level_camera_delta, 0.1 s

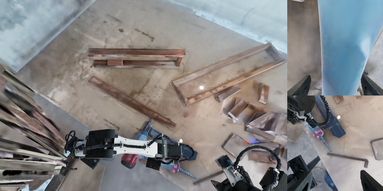R 300 693 -40, -22 92 33, 87 3 50, 78. L 56 927 38, -4 99 -14, -26 -14 -96, 81. Camera 955, 0 92 40, 100 0 0

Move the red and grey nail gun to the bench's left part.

R500500500500500500502 L499500499500500500458
